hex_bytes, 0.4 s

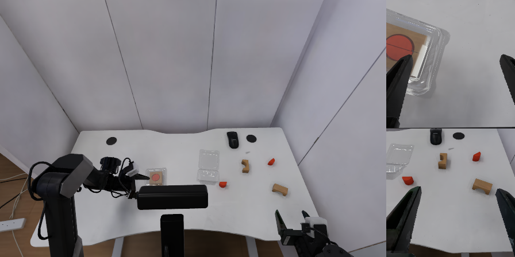R 298 626 195, 1 31 95, 100 2 -2, 76. L -197 804 369, 85 51 14, 30 -26 -92, 88. Camera 891, 0 75 66, 100 0 0

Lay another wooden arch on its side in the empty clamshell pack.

9107FD92E80858C8232C18C98305FC8117F48040AD
